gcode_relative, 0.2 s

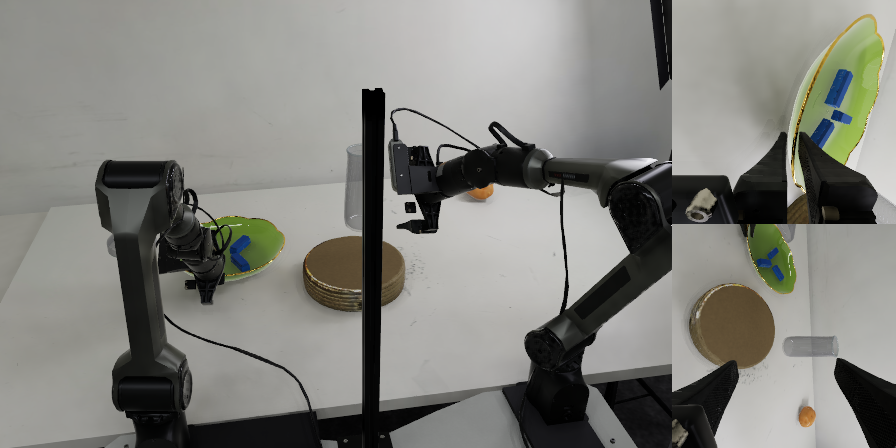R 303 -124 229, 72 41 -57, 62 -1 78, 99. L 398 230 34, 64 -10 -76, 75 -11 65, 11. Camera -665 126 747, 86 -12 -50, -15 -99 -2

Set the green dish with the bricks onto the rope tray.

T1 G91 G1 X22.3 Y2.4 Z2.8 A4.8 B2.7 C-5.0 S99.7
T2 G91 G1 X-0.3 Y0.3 Z-0.8 A0.0 B0.0 C0.0 S0.0
